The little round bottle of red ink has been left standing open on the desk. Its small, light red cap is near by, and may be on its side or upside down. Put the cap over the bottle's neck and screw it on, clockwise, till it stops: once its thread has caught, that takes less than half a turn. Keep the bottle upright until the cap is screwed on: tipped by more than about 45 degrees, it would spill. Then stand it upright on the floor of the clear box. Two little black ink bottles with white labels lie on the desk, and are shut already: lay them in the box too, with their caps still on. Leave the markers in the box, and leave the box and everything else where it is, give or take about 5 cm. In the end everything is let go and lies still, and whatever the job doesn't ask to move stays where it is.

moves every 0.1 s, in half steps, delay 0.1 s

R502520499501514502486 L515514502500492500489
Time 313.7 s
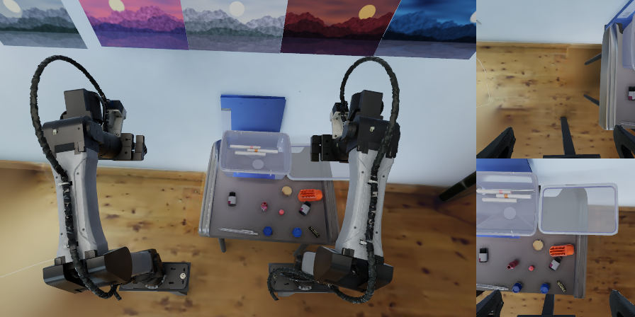C557 R562654353501591541600501495094 L425648356505588548600496496093

R504540499501530504486 L528528504502486499489
R499568490499542504483 L563550501502484499486
R494576487502548506490 L581558500506480498491
R491584484504552505487 L597564497508482498489
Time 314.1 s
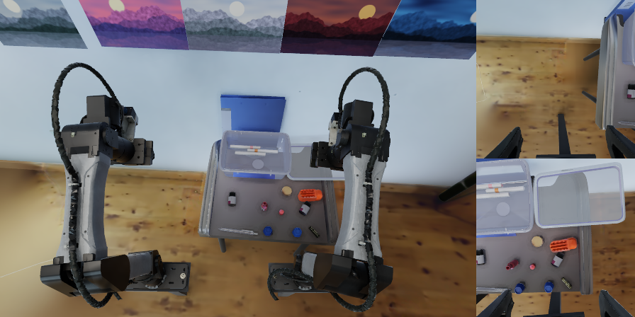C557 R561664350503593535599503484073 L432656355505590544600496497077

R494590485505554503492 L598568499510480497493
R495596489509556502488 L599570503513480496490
R493600491511556501491 L602570506515480496493
R493604496514554498488 L604570508517482493491
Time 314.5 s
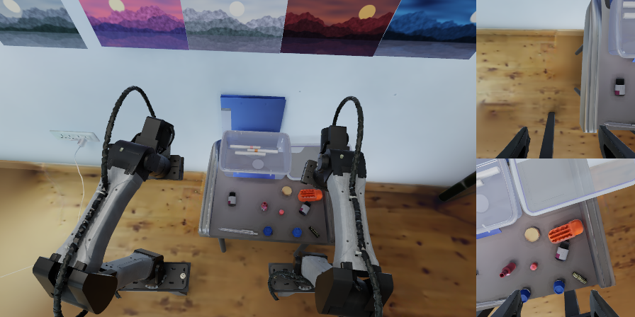C557 R558683343508595529593503463058 L451671351504591542600497495064

R492606500516552498492 L609568511521484492494
R492608502514544498500 L612574512521484492491
R494608502512536497500 L614580513520486490493
R500586500507526496500 L614582513521488488493
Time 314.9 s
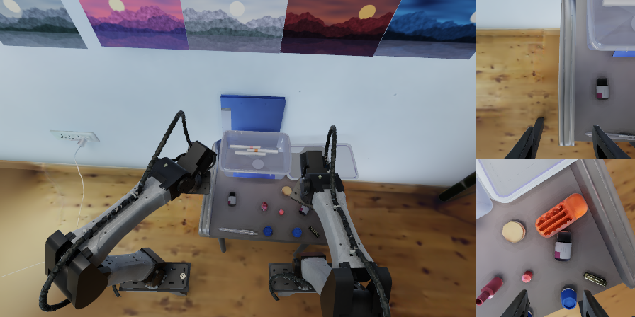C557 R555704338514596524584501446049 L470685348505589545600498494053

R505568495501518496500 L614580513523490487500
R507534504503514497500 L607584511520494490500
R507512509505508496500 L599588511516498491500
R505498511505506496500 L561580510510496497500
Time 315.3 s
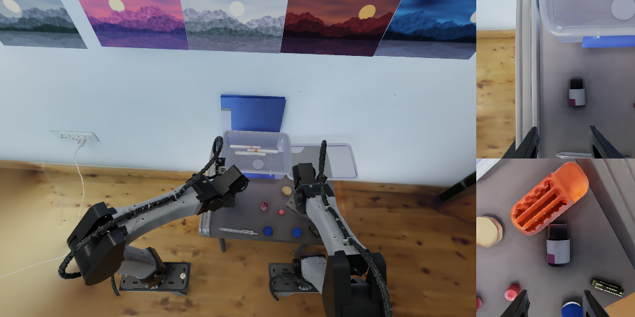C557 R554715335516597520580499439049 L487702346507587549600497491049

R507496509503504497500 L529568508507496502500
R505498505503504495500 L509534510507494502500
R505498505 L503512510507494502500
R505498503 L502500508506496500500
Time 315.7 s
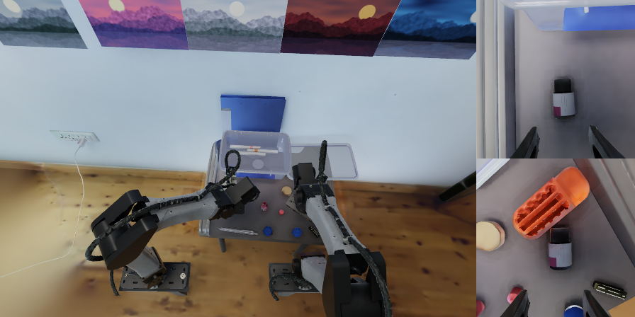C557 R555715336517596521579500439049 L493712346506587549600498491049

R504498501 L500500506504496501500
L497500505
L495502504
L497502503
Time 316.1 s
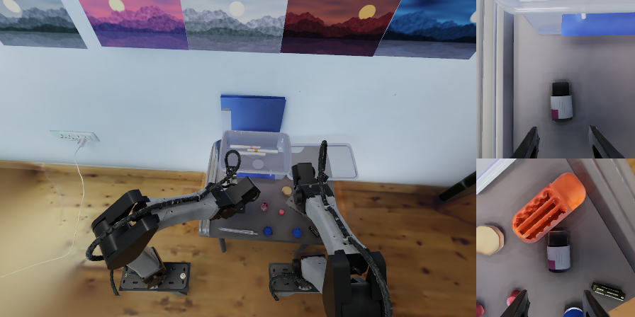C557 R555715337519596522578499438049 L493712347507586551600497492049

hold
hold
hold
hold
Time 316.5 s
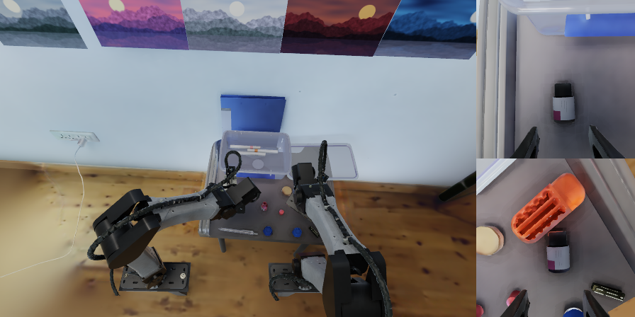C557 R556715337519596522578499437049 L493713347505585552600498493049

hold
R501512512505492503500 L512514513503500497495
R503524526511486503500 L522528527506502492495
R508546529509486502495 L519546532505500495494
R512560528507490502495 L511552530
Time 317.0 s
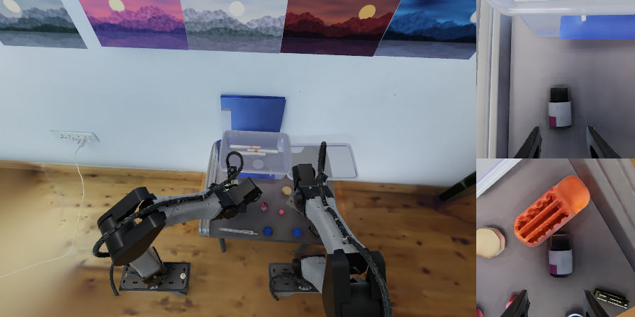C557 R556717338519595525580500439047 L495715349506585553600497493044

R511560516501494502495 L498548523500500500500
R507552504497496503500 L490540517497500503500
R502530506 L493524512
R500514506 L495512505
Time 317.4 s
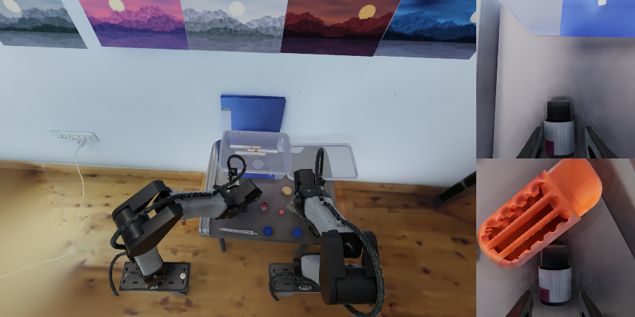C557 R558726337519596522580498441042 L494723352504585553600498495041

R500504506 L499504502
R499504504
R500504500499498504495 L498504501498504501495
R500504500499498504495 L498504501498504501495
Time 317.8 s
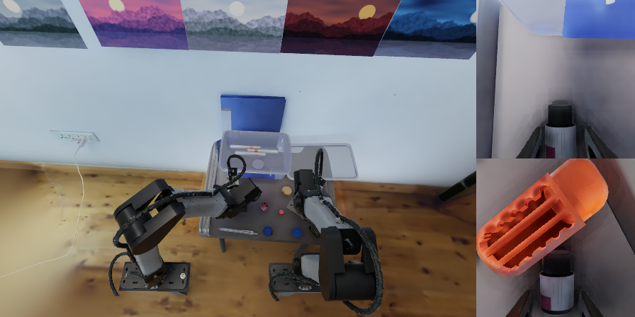C557 R558727338519596523581498441041 L494723352504585553600498495040

R498504499499498502490 L498504501498504501490
R498504499499498502490 L498504499498502501490
R498504499499498502490 L499504496498502501490
R499502498498500501490 L501502496498502499490
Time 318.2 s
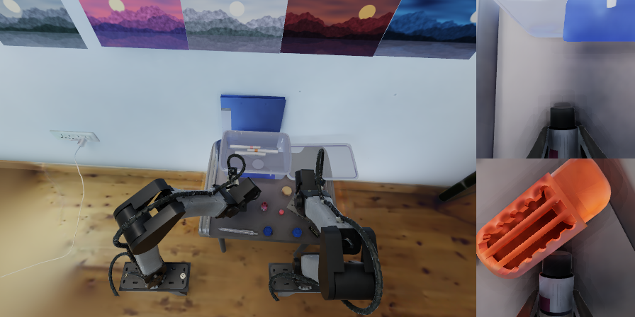C557 R558727339517596523581499442029 L494724353504585553600499494028

R499502498500500500490 L499502496498500499490
R499502498500500500490 L499502496498500499490
R500502500500500500495 L499502496498500499495
R499502498500500500495 L499502496498500499495
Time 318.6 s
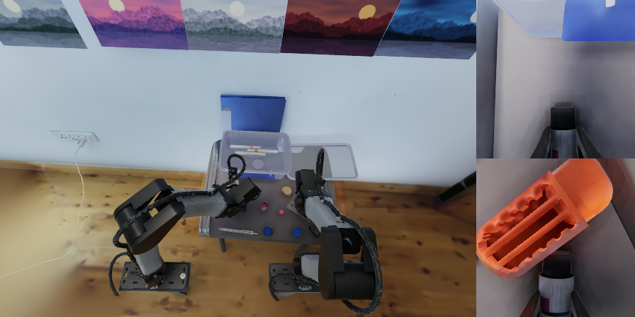C557 R558727338517596523581500442026 L494724353504585553600499493024

R495484468490500501495 L486482487493500506495
R493466440479500500505 L476460480487500514505
R483430449481494499500 L483422490488502516500
R477396477489488499500 L497384511491504513500
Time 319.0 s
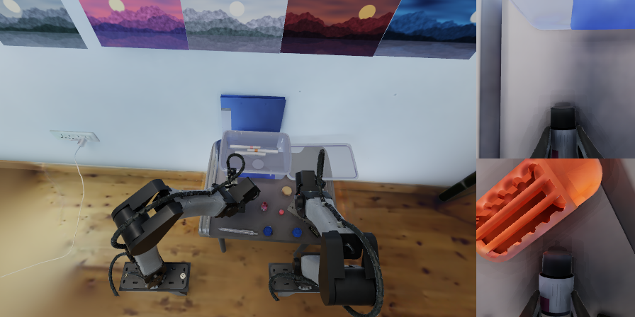C557 R557727335517597520581498442027 L493723351503587550600500493025

R458376537502476499500 L521358546497504503500
R445372570508468500500 L526354561500506500500
R447404569506470500500 L527372573501506502500
R458436556504476499500 L527394580499508504500
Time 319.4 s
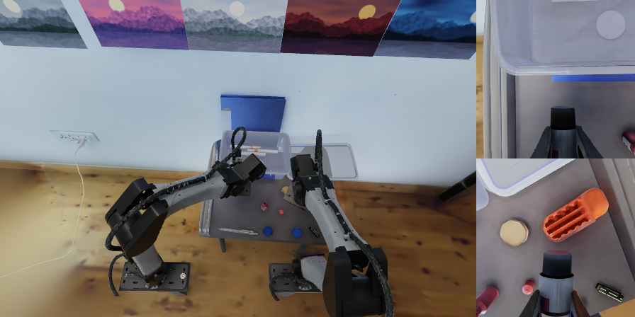C557 R551708343514596525588500452027 L498702359505588548600499492025

R477470523498486499500 L528430598499508504500
R488482508498492499500 L528454613499510502500
R494484502 L519494626502506501500
R494482502 L517520632506504498500
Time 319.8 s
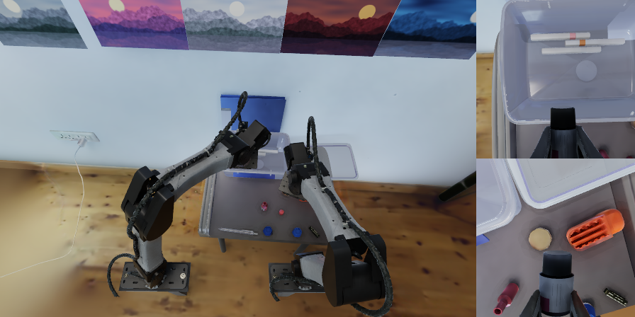C557 R547704347512596525591500459027 L503691377508587548599497490025

R495482504 L506544594504504501500
R495482504 L502550560503502503500
R495484505 L506522529504504501500
R497488503 L512500520508502500500
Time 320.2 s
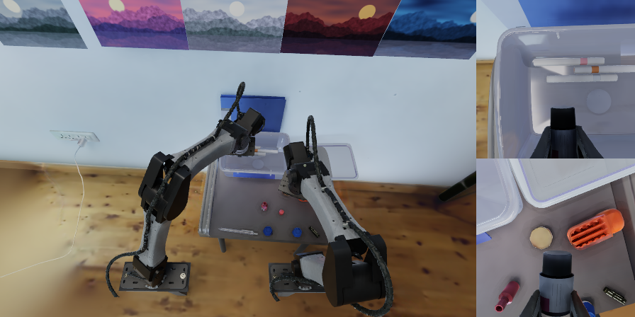C557 R547703347512596525591499460027 L502700390506589546600498491025

R500492500 L510492514508502500500
R500496500 L507494510506500500500
L507494509
R501496502 L505496509
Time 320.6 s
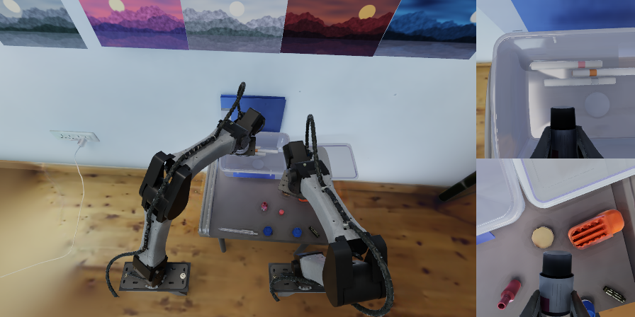C557 R546702347512596525592499460027 L503700391507588547599497490025

R501496502 L505496509
R501496502 L504496507
L504496505
L504494505
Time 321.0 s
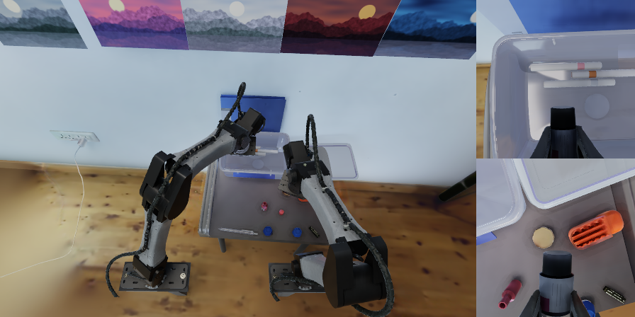C557 R546702348511596526592500460027 L503700392507588548599497490025

L504492505
L502492506
L501494504
hold
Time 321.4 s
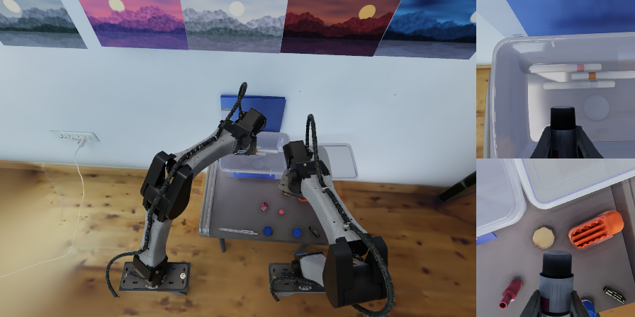C557 R546702348511596526592500460027 L503700392507587549600498490025

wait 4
L505520503499502498500
L510540507496502495500
L509578508493500496500
L504614501485500498500
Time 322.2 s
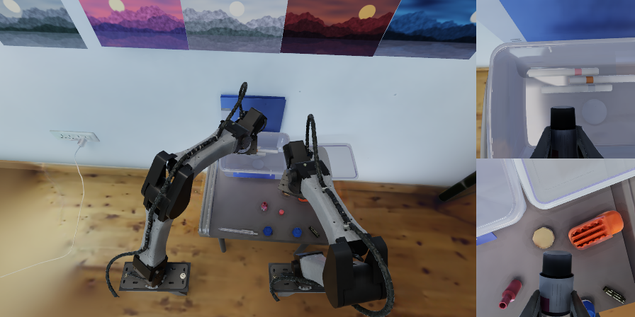C557 R546702348512596526592500460027 L504701394508586550599497490025

L498618494484500501500
L495602491484500501500
L491572492489498499500
L489552491491498498500
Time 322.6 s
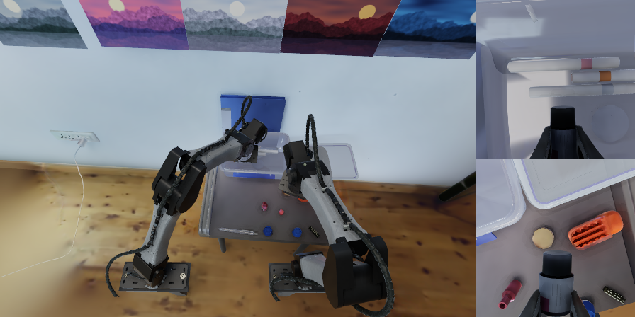C557 R546702348512596526592500460027 L505717393506590544599499490025

L491536490493498498500
L490528488493498498500
L491522490494498500500
L490520488494498500500
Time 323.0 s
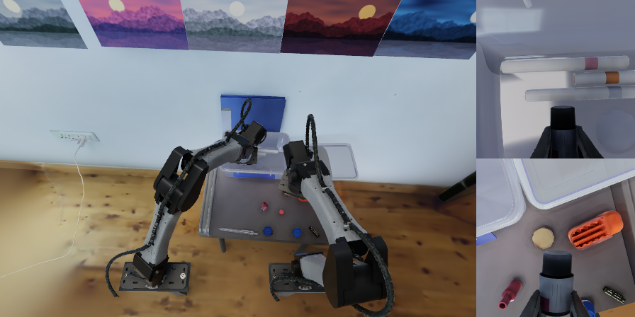C557 R546702348512596526592500460027 L505720393506590544599498490025

L490520488492500500516
L490518488492500500516
L481494476487498504510
L471466465482498509500
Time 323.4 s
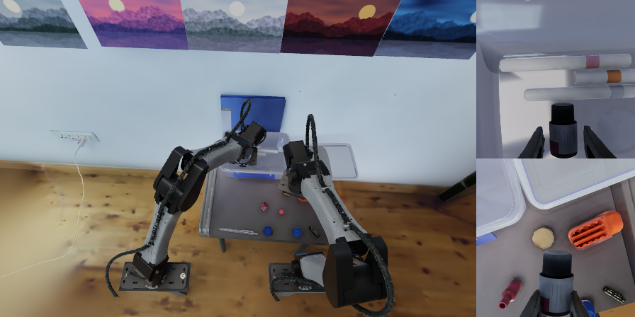C557 R546702348512596526592500460027 L505721393506590543599498490039

L479414471487500506500
L496358487498502499500
R498478501496498499500 L507320490507508481500
R494454502492494500500 L511306480513516471500
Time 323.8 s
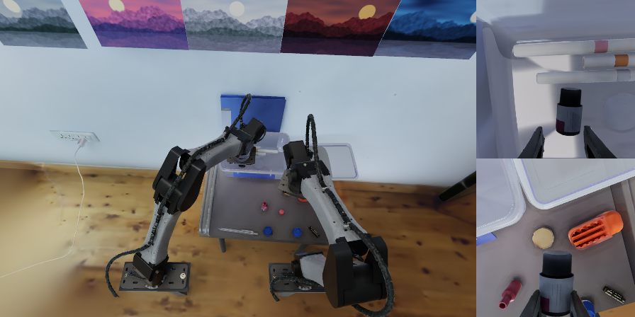C557 R546701348512596526592500460027 L503715390503593537599501490039

R476440546494482500500 L509328473520524461500
R460446584494472500500 L516358475529530454500
R446480611492464500500 L512406468531534456500
R440504619490460501500 L512430470534538457500
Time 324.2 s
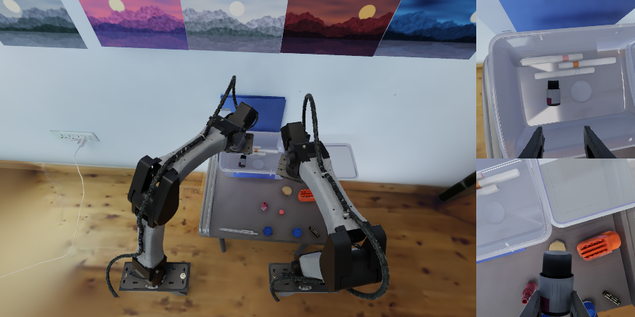C557 R544691356511595529594500465027 L503693388520588543597486482039

R441528623492460502500 L515438471538540458500
R439540630497462503500 L516432477544540456500
R447570619505470505500 L519430480548540457500
R453592611512476505500 L522428481551540459500
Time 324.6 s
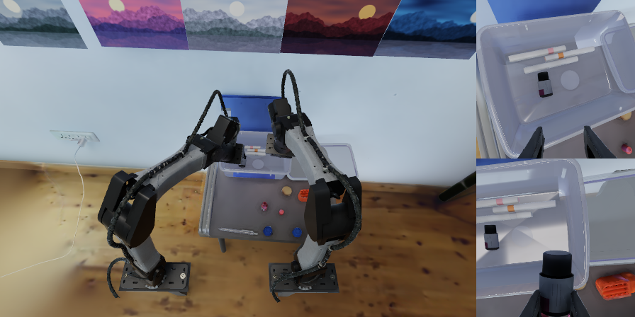C557 R535693380506596528599498483027 L500691379543577547589472465039

R468618569510484506500 L523432485554538462500
R480636539505490505500 L521434486555538466500
R489636505497494505500 L521434486555538468500
R493622496495494504500 L521434486558536469500
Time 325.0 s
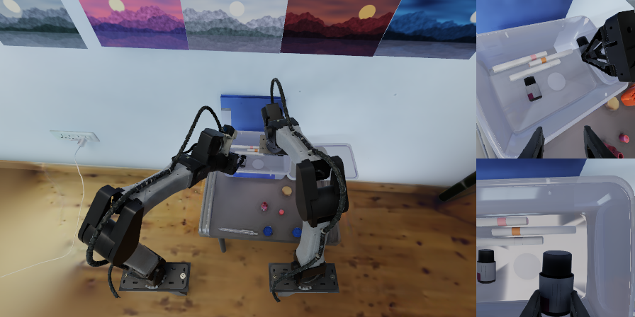C557 R531710388504595530599499489027 L500691374560562550578467447039

R494592493495496504500 L521434486560536470500
R495572489493496504500 L521434486561534472500
R493550491495496504500 L521432488561534474500
R493538491495496504500 L520432488562532476500
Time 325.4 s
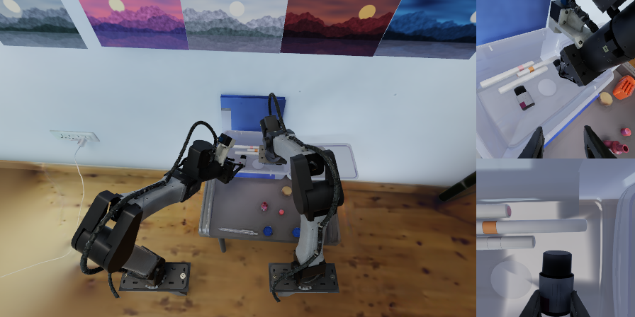C557 R531722387505596528599498490027 L500692370573547550566470432039

R495530491495496504500 L520432488562532478500
R495530489493496504500 L519440486563530480500
R496530487492496502514 L519448486561530481500
R496530487492496502514 L518458484560530483500
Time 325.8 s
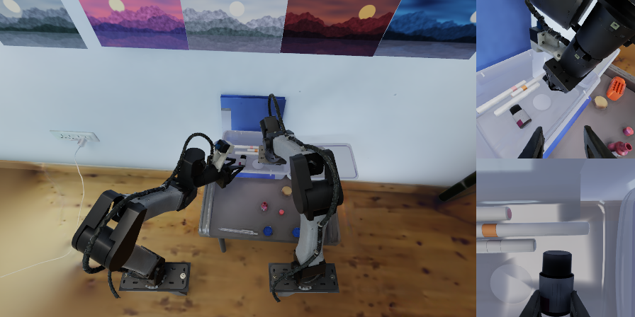C557 R531723388504596528600499490028 L501689368582530549555481419039

R498526486492498502509 L516456485560528485500
R497518490494498502500 L516452483560528485505
R499506496 L518454482561528487500
L516462483559526487500
